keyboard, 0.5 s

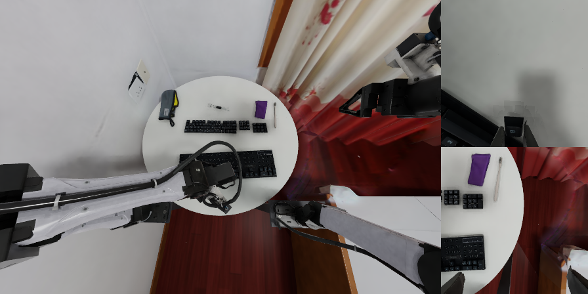R 355 257 209, 0 89 46, 100 1 -1, 92. L -57 538 45, 4 100 1, -70 3 -72, 15. Camera 573, -1 92 38, 100 1 0

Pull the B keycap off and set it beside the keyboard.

L> a1 f3 e2 j1 x5
